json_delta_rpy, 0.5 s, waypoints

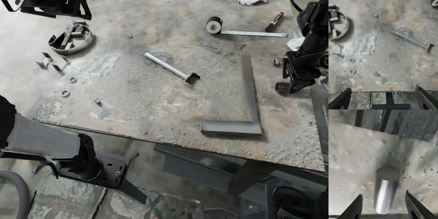R 383 -256 36, -4 1 -100, -98 -19 4, 58. L 279 338 322, 48 -1 -88, -3 -100 -1, 92. Camera -89 -3 574, 49 20 -85, 22 -97 -11

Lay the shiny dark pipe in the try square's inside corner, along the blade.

{"right": {"position": {"x": 3.1, "y": -1.1, "z": 23.3}, "rotation": {"roll": 0.0, "pitch": -1.6, "yaw": 42.2}, "grip": 0.64}, "left": {"position": {"x": 0.0, "y": 0.0, "z": 0.1}}}
